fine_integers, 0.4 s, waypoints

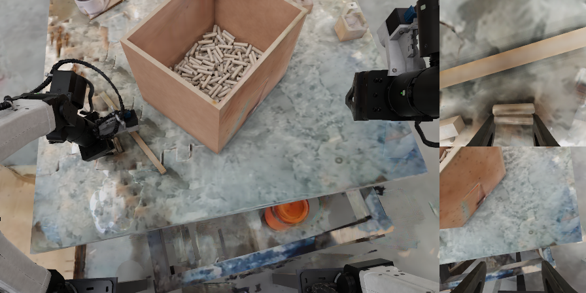R 292 -271 314, 46 1 -89, 0 -100 -2, 60. L 347 235 14, 9 -24 -97, -93 -36 0, 39. Camera 45 -10 741, 37 -4 -93, -4 -100 2
29163,-27116,31351,-30354,137,-7395,5966,34667,23513,1404,24505,-16873,3277,3931

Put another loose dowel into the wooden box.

29153,-27117,31335,-30357,137,-7384,5995,35042,22208,12546,24972,-15081,5506,2848
